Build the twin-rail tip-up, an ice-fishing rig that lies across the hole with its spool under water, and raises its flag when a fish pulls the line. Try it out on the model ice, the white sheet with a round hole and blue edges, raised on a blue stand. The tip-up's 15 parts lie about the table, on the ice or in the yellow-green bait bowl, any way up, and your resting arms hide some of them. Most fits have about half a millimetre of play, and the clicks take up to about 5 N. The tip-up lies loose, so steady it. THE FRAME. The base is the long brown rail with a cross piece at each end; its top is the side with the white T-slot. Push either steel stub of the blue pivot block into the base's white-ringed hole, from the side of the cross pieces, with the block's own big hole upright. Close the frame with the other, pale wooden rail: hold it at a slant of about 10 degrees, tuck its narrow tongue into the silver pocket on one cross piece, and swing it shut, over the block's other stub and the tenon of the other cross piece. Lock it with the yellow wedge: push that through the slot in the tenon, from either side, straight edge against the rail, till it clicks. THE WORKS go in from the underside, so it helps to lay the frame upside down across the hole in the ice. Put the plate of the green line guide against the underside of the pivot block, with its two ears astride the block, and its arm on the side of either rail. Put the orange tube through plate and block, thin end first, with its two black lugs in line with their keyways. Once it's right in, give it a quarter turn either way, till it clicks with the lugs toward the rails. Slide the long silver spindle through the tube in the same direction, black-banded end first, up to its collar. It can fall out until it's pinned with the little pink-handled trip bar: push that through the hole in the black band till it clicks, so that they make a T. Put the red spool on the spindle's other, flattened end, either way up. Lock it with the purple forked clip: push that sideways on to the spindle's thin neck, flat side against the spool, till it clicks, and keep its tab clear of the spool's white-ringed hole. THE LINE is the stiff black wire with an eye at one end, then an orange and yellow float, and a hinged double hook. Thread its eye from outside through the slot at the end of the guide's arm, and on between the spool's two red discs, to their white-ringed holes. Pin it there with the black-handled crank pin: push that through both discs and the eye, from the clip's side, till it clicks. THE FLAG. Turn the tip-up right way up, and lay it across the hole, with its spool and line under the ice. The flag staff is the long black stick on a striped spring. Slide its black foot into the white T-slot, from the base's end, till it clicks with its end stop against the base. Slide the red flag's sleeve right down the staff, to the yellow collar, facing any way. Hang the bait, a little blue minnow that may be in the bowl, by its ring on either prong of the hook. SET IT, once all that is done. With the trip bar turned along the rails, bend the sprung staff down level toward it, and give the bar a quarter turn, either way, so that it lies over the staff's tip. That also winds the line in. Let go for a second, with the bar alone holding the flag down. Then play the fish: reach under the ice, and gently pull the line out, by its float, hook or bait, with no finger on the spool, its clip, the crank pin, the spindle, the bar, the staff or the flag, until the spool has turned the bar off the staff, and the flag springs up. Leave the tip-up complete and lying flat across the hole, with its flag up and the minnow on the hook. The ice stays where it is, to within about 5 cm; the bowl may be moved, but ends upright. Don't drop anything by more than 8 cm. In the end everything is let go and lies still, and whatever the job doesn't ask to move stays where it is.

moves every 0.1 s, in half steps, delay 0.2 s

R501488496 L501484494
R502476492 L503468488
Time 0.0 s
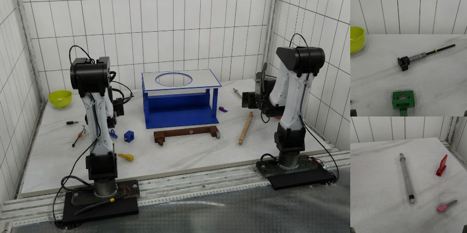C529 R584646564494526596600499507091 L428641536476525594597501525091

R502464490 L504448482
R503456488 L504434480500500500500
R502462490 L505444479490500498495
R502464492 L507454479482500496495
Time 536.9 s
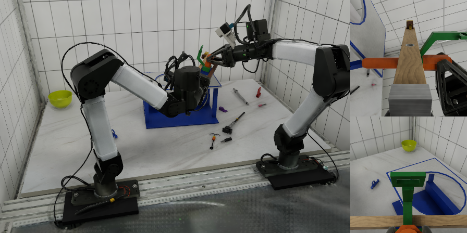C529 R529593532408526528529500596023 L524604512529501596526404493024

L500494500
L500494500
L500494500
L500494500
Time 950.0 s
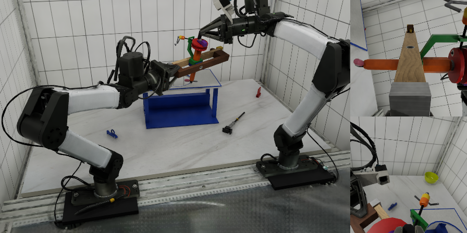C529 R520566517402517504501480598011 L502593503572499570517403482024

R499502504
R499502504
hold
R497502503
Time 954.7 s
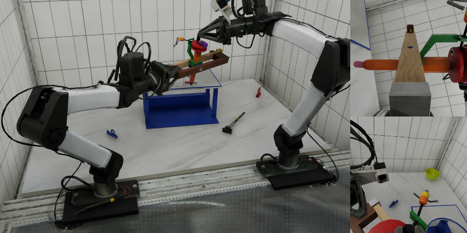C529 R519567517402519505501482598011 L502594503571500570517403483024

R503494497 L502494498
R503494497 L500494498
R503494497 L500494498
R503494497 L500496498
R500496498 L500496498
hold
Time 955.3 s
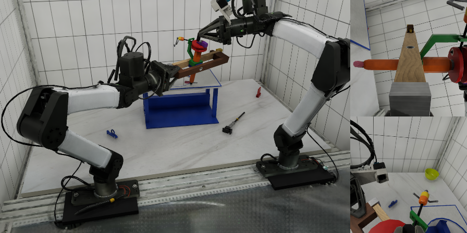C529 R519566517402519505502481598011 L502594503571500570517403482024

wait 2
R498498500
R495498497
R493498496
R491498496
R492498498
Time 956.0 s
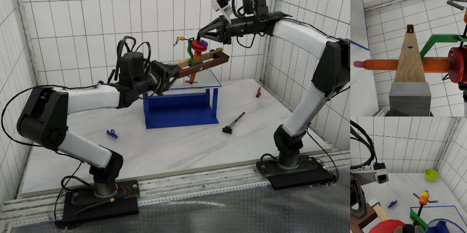C529 R519566517402519505502480598011 L502593503571499570517403482024

R492500498
R494500499
hold
hold
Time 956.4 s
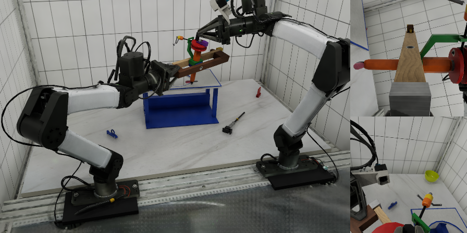C529 R518566516402518505501479598011 L502593503571499570517403482024

hold
hold
R500502502498500500514
R500502502498500500509
R500502502498500500506
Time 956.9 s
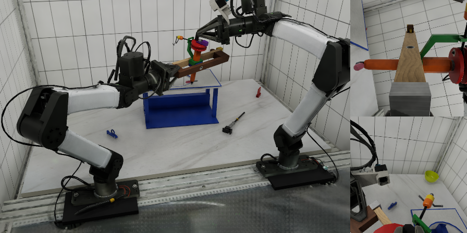C529 R518566516402518505501479598012 L502593503571499570517403482024

L500506502
L500508502
L500508502
L500508502
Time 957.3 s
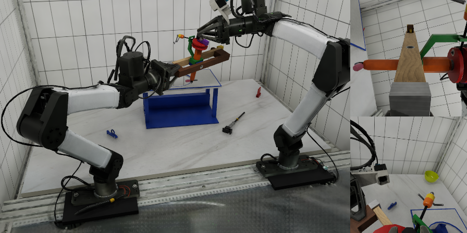C529 R518566516402518505501479598019 L503592502572498570516403480024

L500508502
L500508502
R512496501500500500500 L500508502
R525492499502500500500 L500508502
R523492497 L500508502
R528488492 L500506502
R530486486506496501500 L500504502
R530484484505494503500 L500504502
R528482484507494504500 L500504502
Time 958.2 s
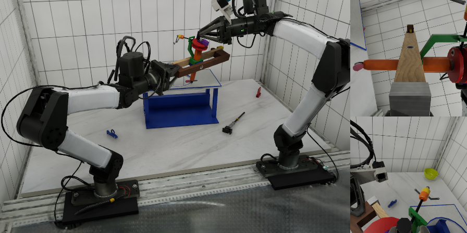C529 R521566517402519507503481598019 L503593502572498570516403481024

R527484481506494501500 L500504502
R524486483506494501500 L500504502
R524484483506494501500 L500504502
R522482482507494504500 L500504502
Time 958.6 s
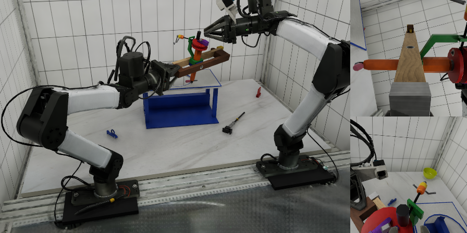C529 R524566517402519507503481598019 L503593502572498570516403481024

R518480482507494504500 L500504502
R514480483507494504500 L500504500
R510482484508494502500 L500504500
R507484487508496502500 L500504502
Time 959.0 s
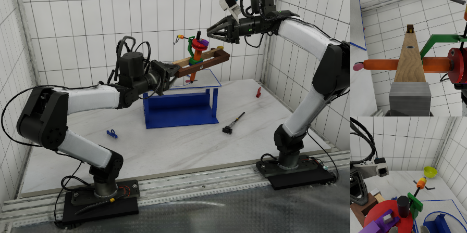C529 R526566517402519506502481598019 L503593502572498570516403481024

R507482487507496504500 L500504502
R507482487507496504500 L500504500
R507482487507496504500 L500504500
R507482487507496504500 L500504502
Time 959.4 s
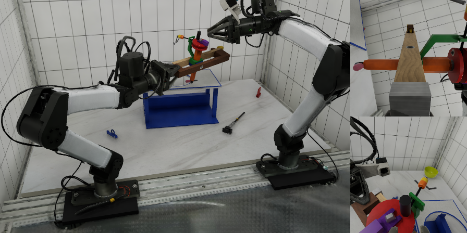C529 R526566517402519506502481598019 L503593502572498570516403481024

R507482489507496504500 L500504502
R507482489507496504500 L500504502
R507484489505498503500 L500504502
R506484491506498501500 L500504502
R506484491506498501500 L500504500
R504486493506498501500 L500504500
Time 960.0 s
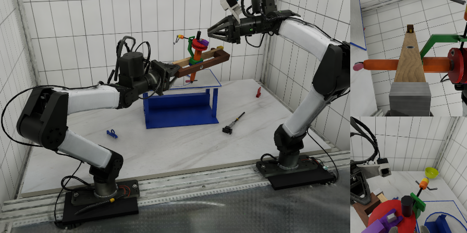C529 R526565516402519505501481598019 L503593502572498570516403481024

R504488493 L500504500
R503490495 L500504502
R503490495 L500504500
R503490495 L500504500
R503490495 L500504500
R504490493 L500504502
R503490495 L500504502
R503494495 L500504500
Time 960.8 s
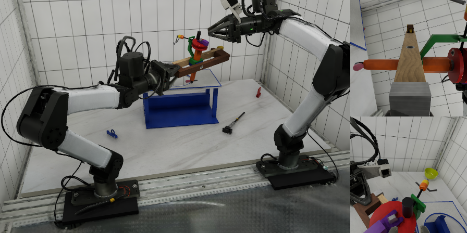C529 R527564516402518505501479598019 L503593502572498570516403481024

R503494497 L500504500
R503496497 L500504500
R503496497 L500504500
R522494495500500500500 L500504500
R543492493498502500500 L500504500
R552492487490508498500 L500504500
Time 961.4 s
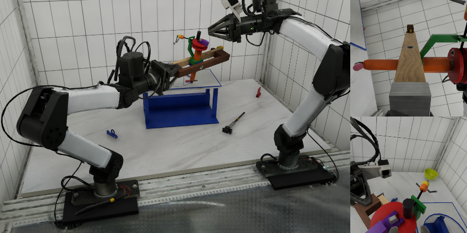C529 R527564516402518505501479598019 L503593502572498570516403481024

R548496476485510495500 L500504500
R544506467476514490500 L497502497503500507490
R548516468468522489500 L495500495506500510490
R549528472460528485505 L490498492513500517490
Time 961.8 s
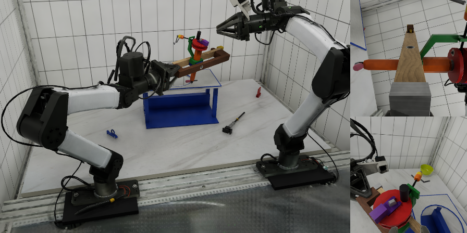C529 R535562514403520511508483598019 L503593502572498570516403481024

R548536476456532484505 L488496489518500520490
R543544483453534483505 L485496486525500526490
R539552490451536483500 L483496486530500531490
R535560500449536482500 L485498486531500534490
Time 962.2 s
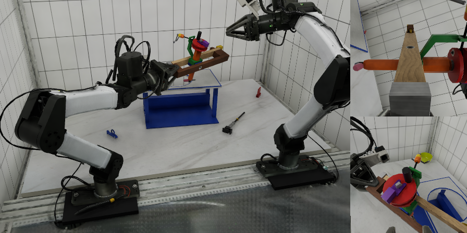C529 R542564510406528519519497598024 L501591501572497570523406473024

R534560505451538483500 L487500487533500536490
R533562509451538481500 L490504490531500538490
R533562509453540481500 L492504492532500538490
R533564507455540482505 L493502494532500538490
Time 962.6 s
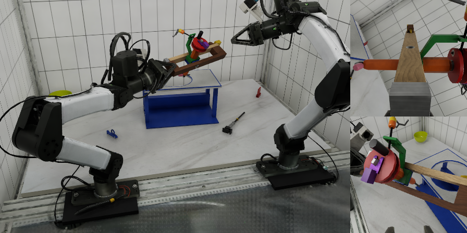C529 R547572509412541526535516592025 L498589498572496569535416458024

R535564508457540482505 L493498496532500538490
R533566507457540482505 L495496497535500537490
R533572507455540482500 L495490497535500537490
R530578511453540481500 L495484497537500535490
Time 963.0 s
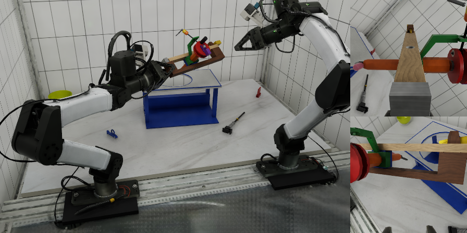C529 R551578510421552533552529580030 L497590498572497569549431446024

R528580512453540481500 L495482497537500535490
R525580516453538481500 L494476499537500535490
R523580517453538481500 L494474499538500533490
R522580519453538481506 L494470499540500533490
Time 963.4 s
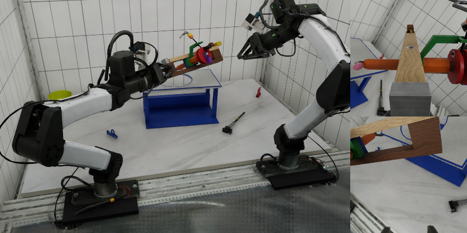C529 R555587510431564534567538563031 L497590498573498569559450437024

R520584519453538481506 L496470499540500533490
R521582515455538480505 L498470500540500533490
R522580513457538480500 L498470500538500533490
R522578511459540481500 L498472502538500533490
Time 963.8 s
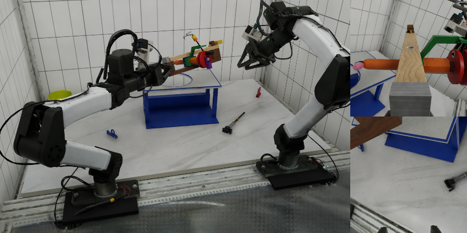C529 R557597514443577529580544541037 L496588498573498568565472430024

R522578513460540479500 L499474504537500535490
R519580517458538478500 L499478506535500535490
R518582522457538480500 L500480508535500535490
R515584524457538480506 L500482508533500534490
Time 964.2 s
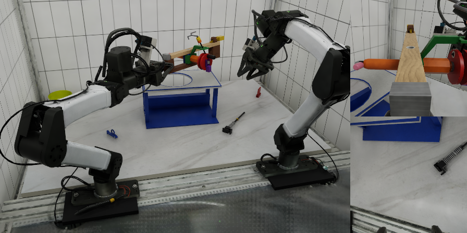C529 R559607516454586522588543519038 L496586498573496568568495427024

R513584523459538481505 L502482509533500534490
R513584523459538481500 L502480509535500535490
R515584524462538479500 L502480509535500535490
R515584524464538480500 L502480511535500535490
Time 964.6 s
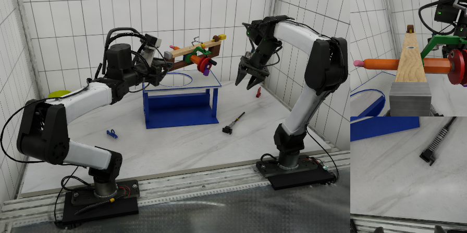C529 R560618520464593509593537495043 L496584499574497567567519428024

R513586523464538480500 L503480513533500534490
R510590527464538478500 L503480513533500534490
R507594532462538477500 L503482513534500532490
R507570522473530482500 L502486509523500524490
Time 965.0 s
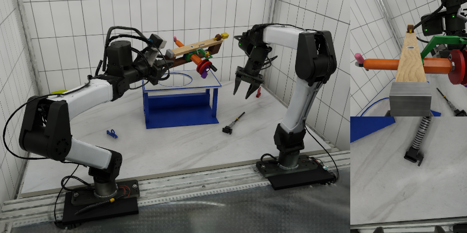C529 R560630524472596496593526474043 L496582501575497567562542433024

R502566527477526485500 L504486509522500521490
R497562532481526485500 L504482509524500522490
R495564534479522485500 L504480511522500521490
R492566535481522485500 L505480513525500524490
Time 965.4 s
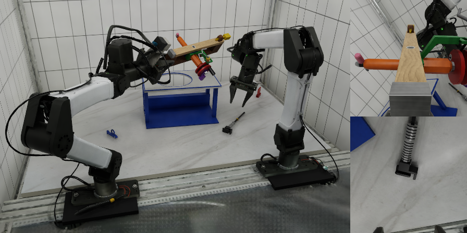C529 R559641528477596486590515460043 L497582502575498566555557439024

R491556533484518488500 L507478516527500525490
R495540521490514490500 L505482515520500519490
R498538516490512490500 L507484516520500519490
R500536510490512490500 L507480516519500517490
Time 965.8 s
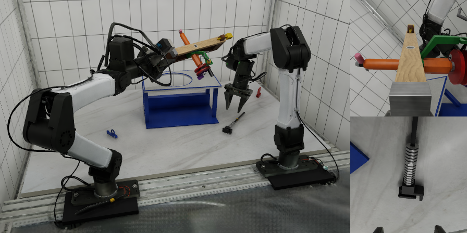C529 R557649534479596481587509452043 L498581503575498566549568446024

R502536511490510490500 L509478516519500515490
R503534507490508490500 L507476514516500512490
R506524501492506490500 L507476514516500510490
R506514499494504492500 L509474516516500510490
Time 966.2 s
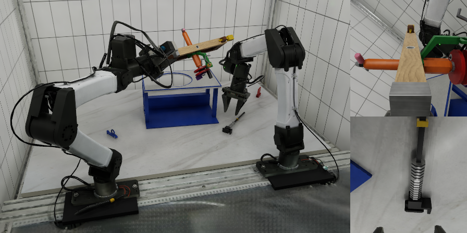C529 R555654537480596478585505447043 L499581506575500566542577452024

R507510495494504492500 L511474517516500510490
R508510494494502492500 L509474514513500507490
R510512492494502492500 L509474514515500507490
R510512492494502492500 L509472514515500507490
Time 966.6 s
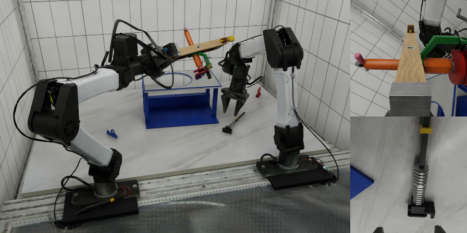C529 R555654538480596479584505446043 L500581508575501566537582456024

R510512492494502492500 L510472512515500505490
R510512492494502492500 L506474508512500503490
R510512492494502492500 L505474505508500500490
R510512492494502492500 L503474505507500497490
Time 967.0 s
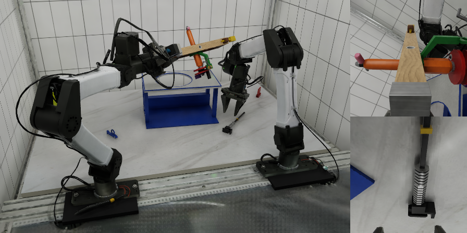C529 R555654538480596479584506446043 L501581509576501565533586460024

R508510492494502492500 L503476505
R508508492495500495500 L503476505
R506504491495500495500 L503478505
R506500493 L503480505
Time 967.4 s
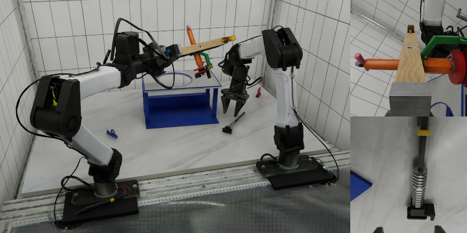C529 R555656538481596478584503445043 L501580509576500565533586462024

R506500493 L503480505
R504500493 L502482502
R504500491 L502484500
R504500491 L500490500
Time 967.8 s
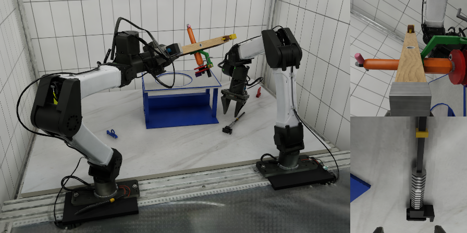C529 R555656538482596477584503445043 L501579510576499565533586462024

R504500491 L500490500
R504500491 L500490502
R504500491 L500490502
R504500493 L500490502
R503500495 L500492502
R501500496 L500492502
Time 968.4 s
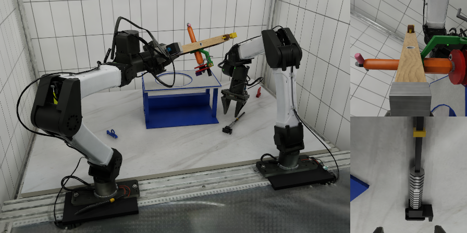C529 R556656537482596477584502445043 L501579510576499565533586462024

L500492500
L500494500
L500494500
L500494500
L500494502
L500494502
L500496500
hold
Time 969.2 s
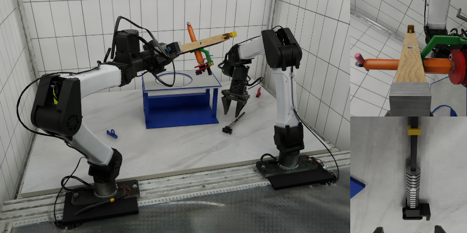C529 R556656537483596476584501445043 L501578510576498565534587463024

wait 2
R497518493
R494534488
R493544486
R495546487
R495534495
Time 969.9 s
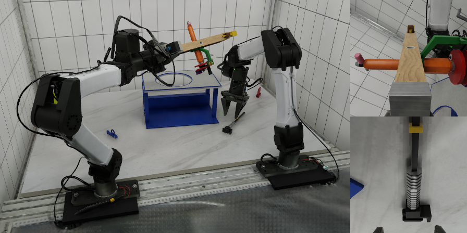C529 R555659535484595475584500446043 L501578510576498565534587463024

R494528499
R494526499
R497528497
R497530495
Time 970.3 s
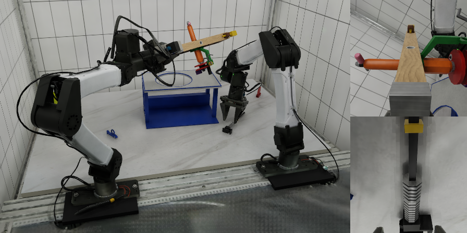C529 R555662534484596475584500446043 L501578510576498565534587463024

R497526495
R497524495
R497524495
R497522495
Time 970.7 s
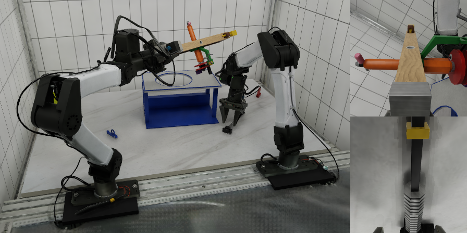C529 R554665534484596475584500446043 L501578510576498565534586463024

R499518496
R499514496
R501510496
R501510496
